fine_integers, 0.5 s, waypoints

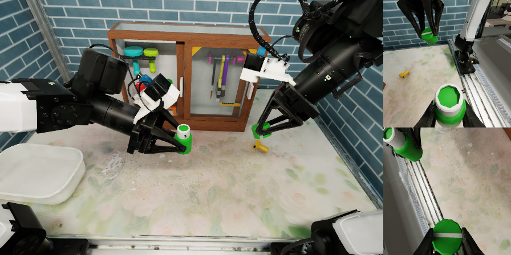R 169 -158 268, -5 55 -83, 87 -38 -30, 34. L 150 1 238, -16 -93 -33, -99 17 1, 34. Camera -118 -12 522, 74 -2 -68, 1 -100 3
16884,-15795,26811,-22276,-13343,-3419,3356,14950,149,23839,13067,-15432,9193,3386

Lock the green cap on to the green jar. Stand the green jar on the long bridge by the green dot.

16874,-10081,29775,-16715,-16357,-5761,0,14941,146,23836,13064,-15427,9186,0
